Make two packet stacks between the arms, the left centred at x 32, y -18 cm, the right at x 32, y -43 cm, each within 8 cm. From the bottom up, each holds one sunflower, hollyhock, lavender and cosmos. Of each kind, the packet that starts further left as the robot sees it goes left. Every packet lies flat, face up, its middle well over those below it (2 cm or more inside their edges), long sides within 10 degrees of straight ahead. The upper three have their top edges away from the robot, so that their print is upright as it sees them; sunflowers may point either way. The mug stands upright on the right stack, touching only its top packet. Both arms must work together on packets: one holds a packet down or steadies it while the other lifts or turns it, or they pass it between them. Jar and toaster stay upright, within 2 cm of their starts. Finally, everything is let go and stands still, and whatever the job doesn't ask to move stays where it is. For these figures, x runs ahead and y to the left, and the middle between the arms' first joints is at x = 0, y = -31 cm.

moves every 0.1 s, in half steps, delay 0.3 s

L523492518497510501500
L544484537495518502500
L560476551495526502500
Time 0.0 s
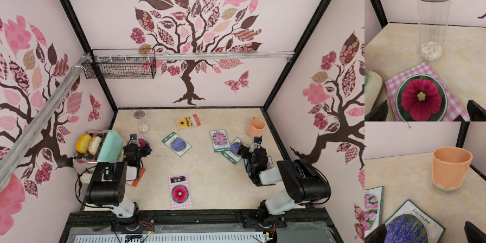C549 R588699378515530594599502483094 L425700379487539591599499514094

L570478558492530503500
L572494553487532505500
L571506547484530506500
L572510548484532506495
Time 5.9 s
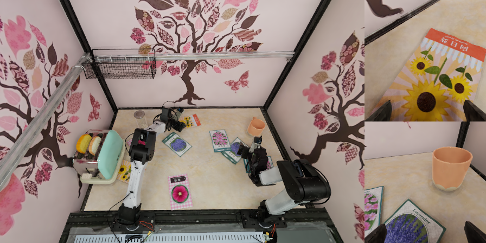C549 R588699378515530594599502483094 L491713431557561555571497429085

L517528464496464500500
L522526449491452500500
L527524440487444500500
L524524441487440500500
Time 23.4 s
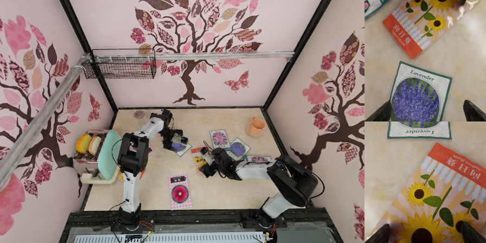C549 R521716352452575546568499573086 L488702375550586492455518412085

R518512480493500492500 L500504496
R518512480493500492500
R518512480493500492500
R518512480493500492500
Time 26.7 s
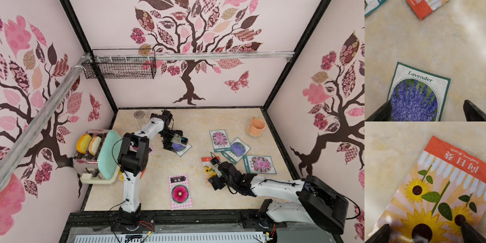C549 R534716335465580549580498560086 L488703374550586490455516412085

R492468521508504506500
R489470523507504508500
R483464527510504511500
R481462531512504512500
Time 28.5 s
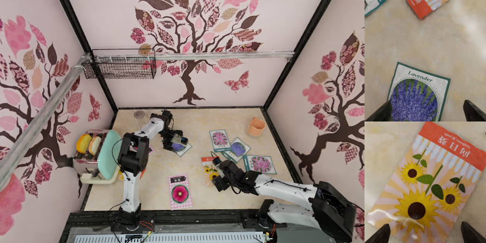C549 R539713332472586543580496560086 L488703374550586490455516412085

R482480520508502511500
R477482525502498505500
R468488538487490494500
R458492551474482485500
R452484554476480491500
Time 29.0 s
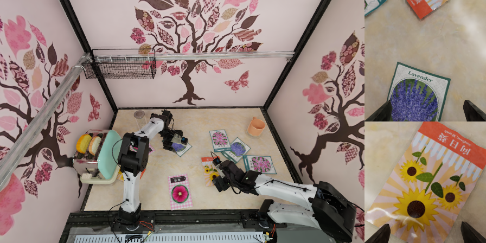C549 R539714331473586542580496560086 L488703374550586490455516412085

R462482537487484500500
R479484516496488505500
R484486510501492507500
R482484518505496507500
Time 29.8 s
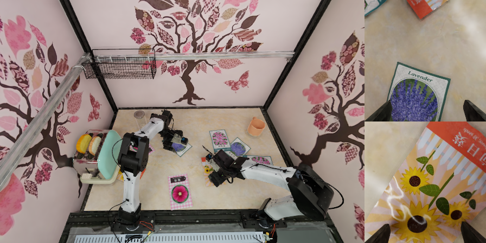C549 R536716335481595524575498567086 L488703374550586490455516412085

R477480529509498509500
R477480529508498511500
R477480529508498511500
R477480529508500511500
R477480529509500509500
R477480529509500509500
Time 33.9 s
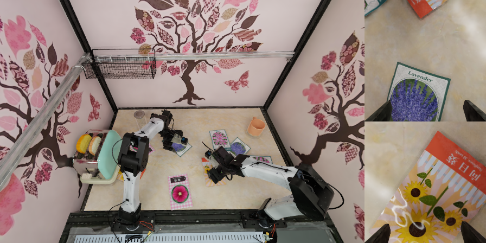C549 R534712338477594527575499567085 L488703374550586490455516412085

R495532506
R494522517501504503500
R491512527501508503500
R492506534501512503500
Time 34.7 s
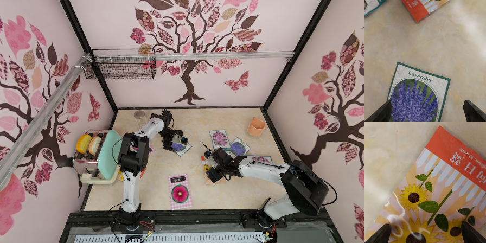C549 R532717341476593529576499565085 L488703374550586490455516412085

R501498507
R501478507
R501458507
R501436507
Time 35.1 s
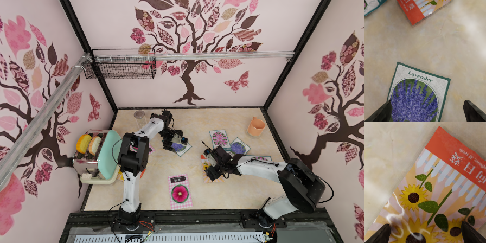C549 R532717343477593529577500563085 L488703374550586490455516412085

R502422505
R505444503
R509472500
R511496496
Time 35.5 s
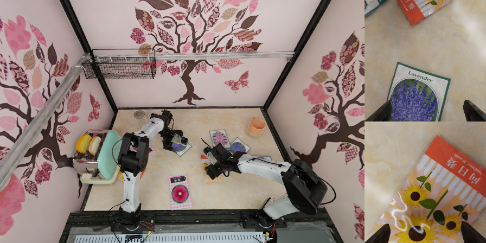C549 R531711344477593529577500563085 L488703374550586490455516412085

R510500498
R505498503
R502496505
R502496505
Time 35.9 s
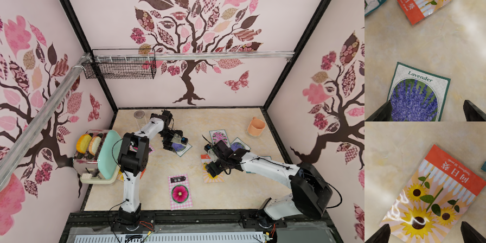C549 R532706343477593529577500563085 L488703374550586490455516412085

R501496507
R501496507
R501496507
R501496507
R501496507
R501496507
R500496504
R498496504
R498496504
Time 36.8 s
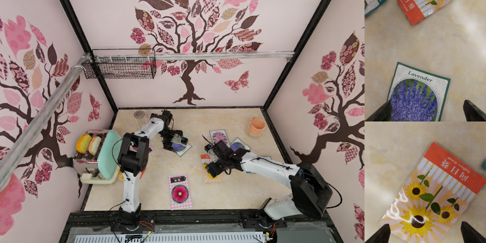C549 R532706343477593528578500563085 L488703374550586490455516412085

R498496504
R498496504 L502522501500502500500
R498496504 L507564499498504499500
R498496504 L508586497
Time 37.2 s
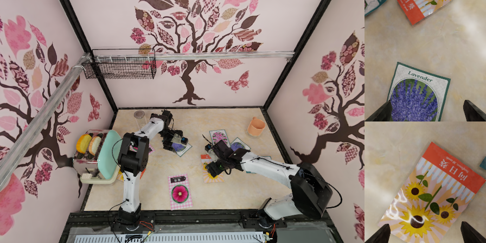C549 R532706343478593529578500562085 L488703374550586490455516412085

R496496503 L508574502
R496496503 L507544508
R496496503 L508514515504504495500
R496496503 L508506511504504495500
R496496503 L507506508
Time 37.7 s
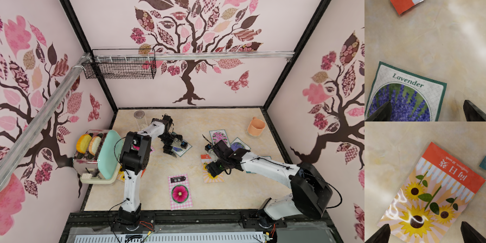C549 R532706343478593529579500562085 L488712372549586487455513412085

R496496503 L508506506
L507506508
L507508508
L507508508
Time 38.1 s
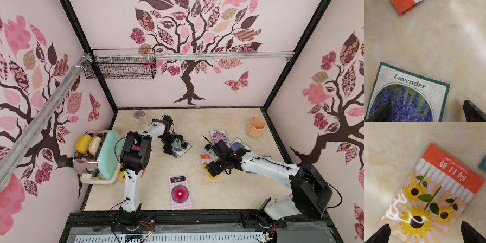C549 R532706344478593529579500562085 L488713373550586488454514412085

L507508508
L507508508
L507508508
L505506507
L504502506
L502498505
L503496504
L503496504
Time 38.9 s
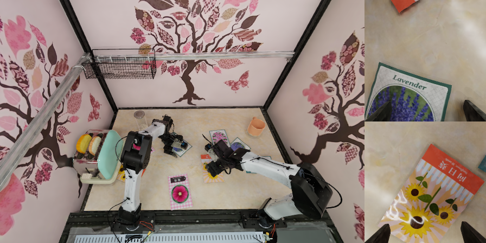C549 R532706344477593529579500562085 L488714373551585488454515413085

L503496504
L501496503
L501496503
L503496504
L503496504
L501496503
L500496504
L500502504
L501508503502498501500
L506506510
L513504515
L529502527499482502500
L545496540499466502500
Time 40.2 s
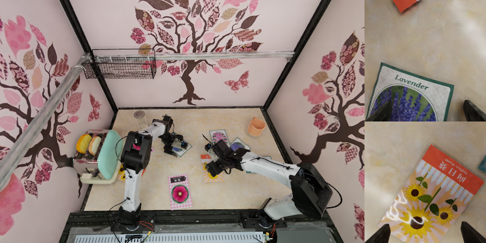C549 R532706344477593529579500562085 L489714374551585489454516413085

L550496548497454501500
L546498557499446502500
L535500570500442504500
L528502576500438504500
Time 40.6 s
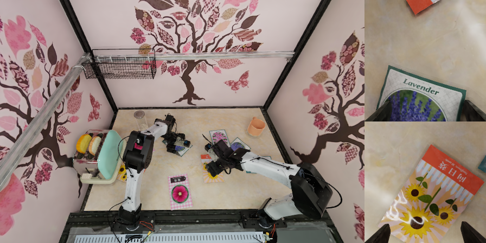C549 R532706344477593529579500562085 L494714377552585492460516410085

L523500582502438505500
L519498585502436505500
L511498587503436504500
L506496589503436504500
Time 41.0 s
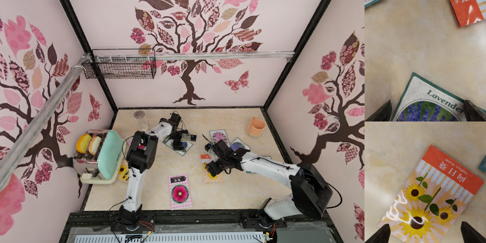C549 R532706344477593529579500562085 L500714385553585503482514403085

L497498590503436504500
L493498592503438504500
L486498589505438504500
L480498588505438504500
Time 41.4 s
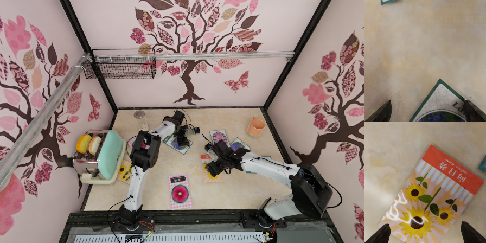C549 R532706344477593529579500562085 L503714396549585516508514401085

L470498585504436506500
L464496585505436504500
L456496579502436505500
L447498574500436504500
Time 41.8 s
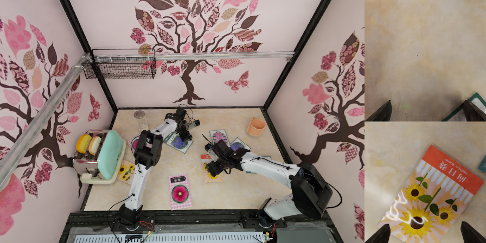C549 R532706344477593529579500562085 L503714408543586528533514407085

L449500560500450504500
L452502545502464505500
L466498519501478507500
L482488505502484505500
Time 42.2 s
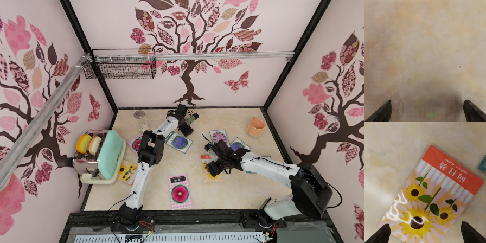C549 R532706344477593529579500562085 L501714419535586538555514418085

L487466485505488504500
L486444469505490504500
L477440460506490505500
L477438465510492503500
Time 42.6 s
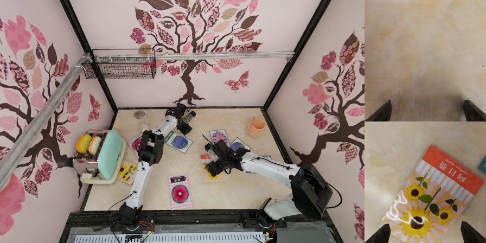C549 R532706344477593529579500562085 L497715420530587539562513423085

L480440477513492502500
L484444492516492499500
L488452503518492500500
L488460503518492500500
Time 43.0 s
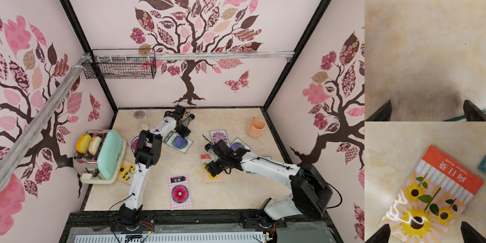C549 R532706344477593529579500562085 L494713412528589535562511423085

L488462506518492500500
L488460507518492500500
L491456509518492500500
L490454511518492500500
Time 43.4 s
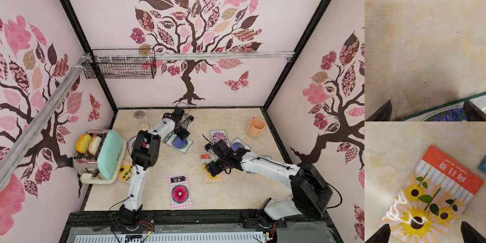C549 R532706344477593529579500562085 L493713408528589535563511423085

L493454514518492500500
L494454517516492499500
L495454520516492499500
L494454517515492501500
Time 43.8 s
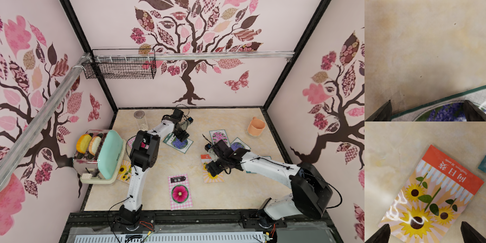C549 R532706344477593529579500562085 L492714406528589535563511423085

L494454517515492501500
L494454517515492501500
L494454517515492501500
L494454517515492501500
L497460516513494500500
L498474513510496498500
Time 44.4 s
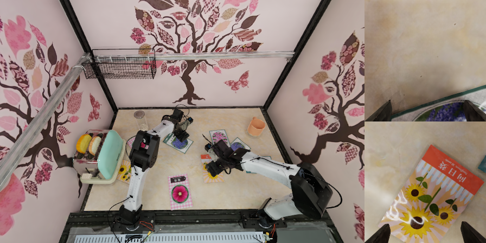C549 R532706344477593529579500562085 L492714406528589536563511423085

L497494505
L497506501
L496508498
L498504499
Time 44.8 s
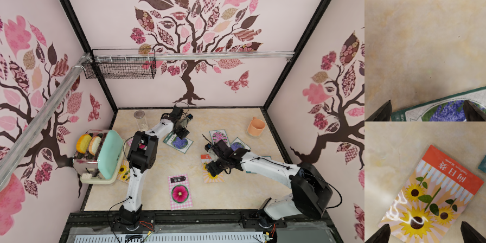C549 R532706344477593529579500562085 L491708408528586542565516426085

L497504501
L497504501
L498504499
L498504499
L497504501
L497504501
L497504501
R505488494502488496500 L478486485494492495500
R510476489504474495500 L460466472488484488500
R511474487503474493500 L464462469487484485500
R515474483503468490500 L448462464484482481500
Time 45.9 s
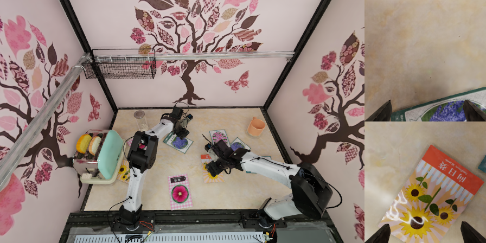C549 R532705344477593530578500562085 L491708408527586542565516426085

R518480476502462487500 L439478455480480477500
R521490475499466488500 L447498453477484482500
R524488469499462488500 L446510450476482480500
R525490466498460486500 L448516446476482475500
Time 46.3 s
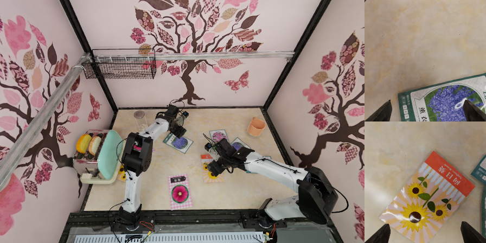C549 R533700343475592532571495570085 L485701405530586543572509431085

R523494467497464488500 L457518451479486479500
R524498465497464488504 L456522461482484478500
R524502465497464488500 L466526470484484477500
R524506463497464488500 L468534465484486477500
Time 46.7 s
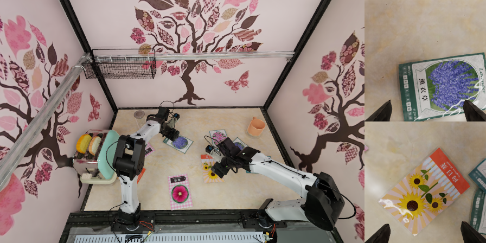C549 R536697341474592530558490581085 L475702397532587537579496439085

R519512469495474491500 L481524480489490481500
R523522467494472490500 L496522494495496487500
R526532464493470488500 L508520502500500491500
R529536458493470488500 L506528501499502493500
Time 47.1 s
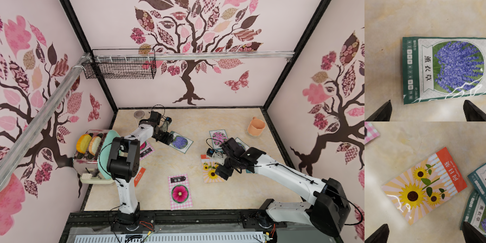C549 R538694338473592530545485588089 L467706391536588532584485448085

R523532462492474489500 L505530498498502495500
R518532467494476490500 L505530498498502495500
R517534470494476490500 L505532498495502496500
R517538470492476489500 L504534495495502496500
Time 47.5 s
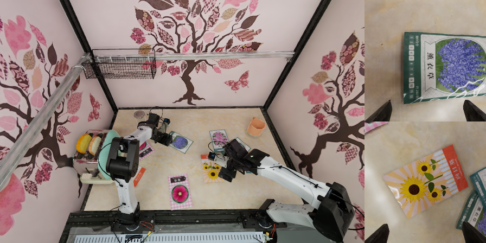C549 R540695335473592528534482592089 L467708391538586534584483449085

R516536472493476492500 L504534495495502496500
R515534474495476493500 L503540493493502497500
R511530477494482495500 L504536495493502497500
R507524481493486497500 L504532495493502497500
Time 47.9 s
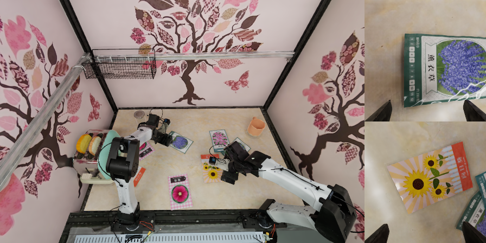C549 R542697333474593526524480595089 L467709391538585535584483449085

R502520486492490498500 L503534493491502496500
R502520486492494498500 L504534491490502497500
R502520486492496498500 L504534491490502497500
R502520486492496498500 L503536490490502497500
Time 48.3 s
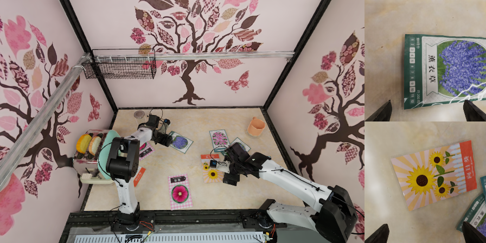C549 R544699332474593525517479596089 L467709392539585536584484449085

R502520486492496498500 L503536490490502497500
R504520487492496498500 L503536490488502497500
R504520487492496498500 L503536490488502497500
R503520484492496498500 L503534490488502497500
R503520484492496498500 L503534490490502497500
R504520487492496498500 L503534490490502497500
R505520485492496498500 L503534490490502497500
R503520484492496498500 L503534490490502497500
R503520484492496498500 L504548491490500497500
R505520485492496498500 L504558491490498497500
R503520484492496498500 L503552493492498498500
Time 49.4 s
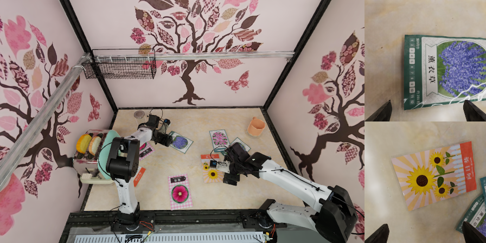C549 R544699332474593525516479596089 L467710392539585536584483449085

R503520484492496498500 L503536499
R504520487492496498500 L500500500500500500500
R505520485492496498500 L500500500
R503520484492496498500 L500502496
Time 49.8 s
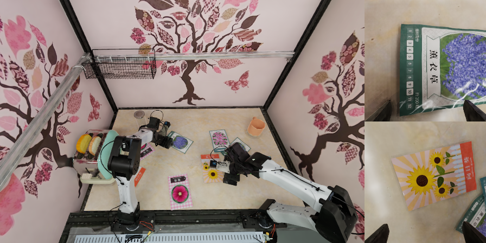C549 R544699332474593525516479596089 L467715391539586534584482449085

R503520484492496498500 L500502496
R505520485492498498500 L500504496496500500500
R505520485492498498500 L502506496491500500500
R502520486492496498500 L511508492491500500500
R504520487492496498500 L519512487494500499500
R505520485492498498500 L532512471494486499500
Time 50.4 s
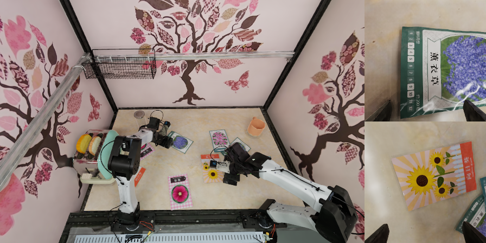C549 R544699332474593525516479596089 L467715391539585535584482449085

R503520484492498498500 L547514454496476500500
R505520485492498498500 L555514440493466501500
R505520485492496498500 L554512439491458500500
R505520485492496498500 L547512449491452500500
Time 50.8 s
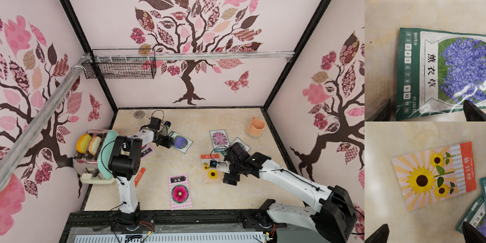C549 R544699332474593525516479596089 L470715391538585536586482452085

R503520484492498498500 L542514454491448500500
R503520484492498498500 L542514458491448500500
R505520485492498498500 L545514462491448500500
R505520485492498498500 L545514466492448503500
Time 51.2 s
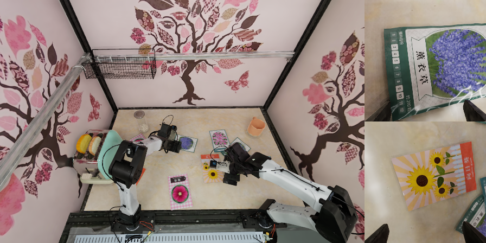C549 R544699332474593525516479596089 L480715383533585542592482465085

R505520485492496498500 L546514469492446503500
R505520485492496498500 L548512479492446503500
R505520485492498498500 L547512489494446504500
R503520484492498498500 L544514497496444505500
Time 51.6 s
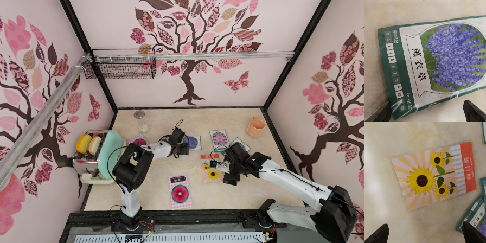C549 R544699332474593525516479596089 L491715377524585547597481485085

R503520484492498498500 L542514500495444506500
R505520485492498498500 L540514504497446507500
R505520485492498498500 L539514506496446509500
R504520487492498498500 L538514509496446509500
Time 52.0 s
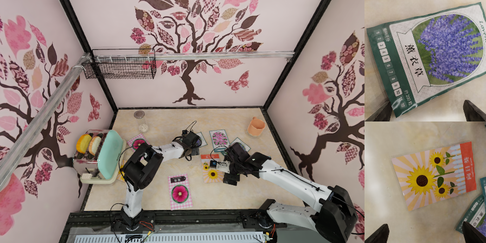C549 R544699332474593525516479596089 L503714376515585550598479506085

R505520485492496498500 L536514513495448511500
R505520485492496498500 L517514506495460511500
R505520485492498498500 L496512498496474513500
R503520484492498498500 L469502490496484513500
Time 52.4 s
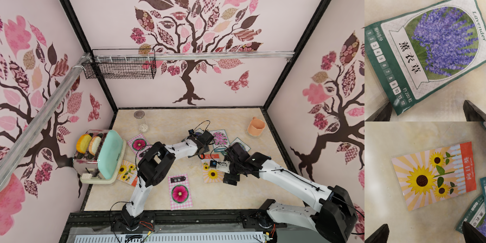C549 R544699332474593525516479596089 L515714378505586552593478528085

R505520485492498498500 L460492490498490514500
R505520485492498498500 L448472484498492513500
R505520485492496498500 L437452470498494513500
R505520485492496498500 L432450461499496511500
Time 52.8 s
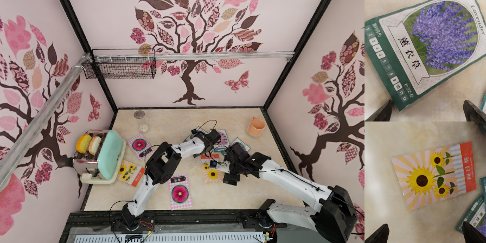C549 R544699332474593525516479596089 L519714379499586551590478539085

R503520484492498498500 L443450466503496508500
R505520485492498498500 L457460475505496504500
R505520485492498498500 L465472481504496506500
R505520485492496498500 L470484483504496506500
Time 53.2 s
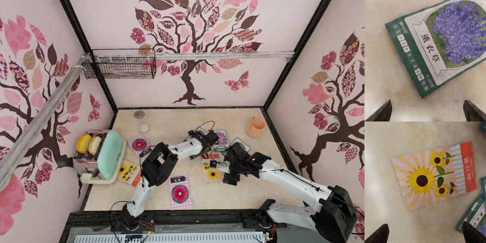C549 R544699332474593525516479596089 L513712374496587548590482540085

R505520485492498498500 L473486487506498505500
R505520485492498498500 L474486490506498505500
R505520485492498498500 L477482493507498503500
R503520484492498498500 L482480496508498502500
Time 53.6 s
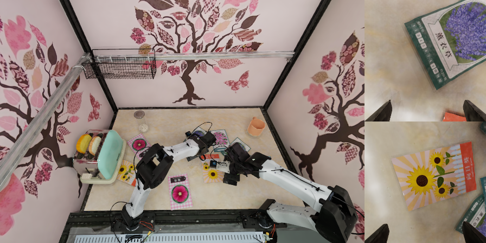C549 R544699332474593525516479596089 L508710370495588547590483541085

R505520485492498498500 L484480497508496502500
R505520485492498498500 L487478500508496502500
R505520485492498498500 L489476504508498502500
R505520485492496498500 L491476505510498503500
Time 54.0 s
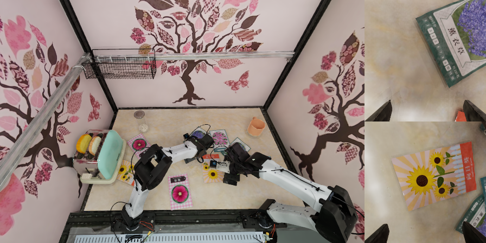C549 R544699332474593525516479596089 L506712368494588547590485541085

R505520485492496498500 L491476505508498502500
R502516486492498498500 L491476505507498503500
R503514490494498499500 L489476504507498503500
R503514490494498499500 L489476504507498503500
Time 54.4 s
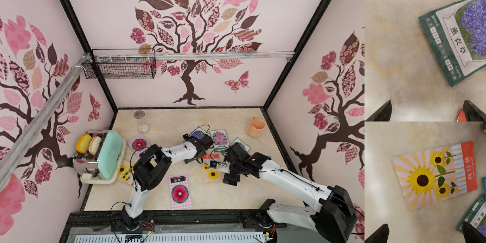C549 R544699331474593524516479597089 L505712368494588547590484542085

R503514490494498499500 L489476504507498503500
R503514490494498499500 L489476504507498503500
R503514490494498499500 L489476504507498503500
R503512490494498499500 L489478504507498503500
R501510494 L492486503505498504500
R500506496 L494496499
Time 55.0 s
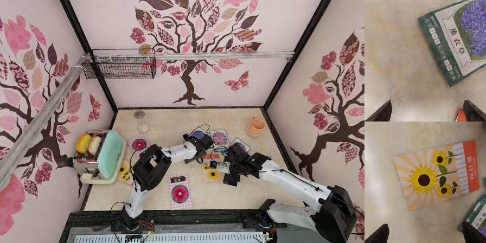C549 R544700331474594524516480597089 L505711368494588548589483541085

R502506496 L496502498
R502506496 L496504498
R502506496 L496504498
R502506496 L496504498
